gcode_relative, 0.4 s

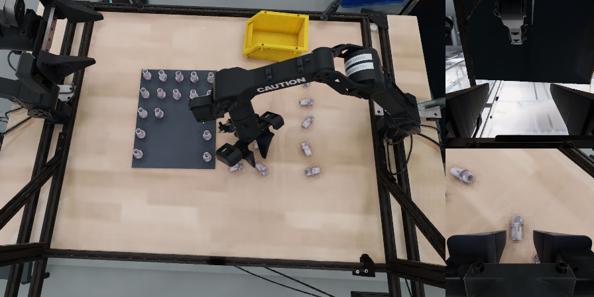R -115 -95 49, -55 -36 -75, -68 71 16, 34. L 0 223 362, 0 -100 -4, 100 0 1, 80. Camera -296 -3 768, 28 0 -96, 4 -100 1

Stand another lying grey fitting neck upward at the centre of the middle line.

T1 G91 G1 X-1.7 Y-2.7 Z-22.1 A0.0 B0.0 C0.0 S34.6
